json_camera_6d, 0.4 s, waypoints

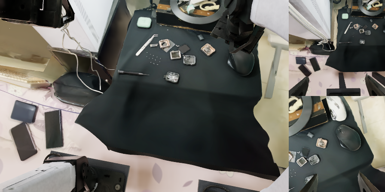R 249 -158 567, 31 1 95, 82 51 -27, 64. L -171 -141 340, 17 -11 98, 98 16 -15, 92. Camera 681, -9 -34 -94
{"right": {"position": [0.249, -0.158, 0.567], "rotation": [0.484, -0.861, -0.155, 0.816, 0.509, -0.274], "gripper": 0.064}, "left": {"position": [-0.171, -0.141, 0.340], "rotation": [0.137, -0.981, -0.135, 0.976, 0.157, -0.152], "gripper": 0.092}}

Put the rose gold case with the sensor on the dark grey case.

{"right": {"position": [0.235, -0.192, 0.720], "rotation": [0.665, -0.706, -0.246, 0.634, 0.706, -0.316], "gripper": 0.064}, "left": {"position": [-0.171, -0.141, 0.340], "rotation": [0.137, -0.981, -0.135, 0.976, 0.157, -0.152], "gripper": 0.092}}
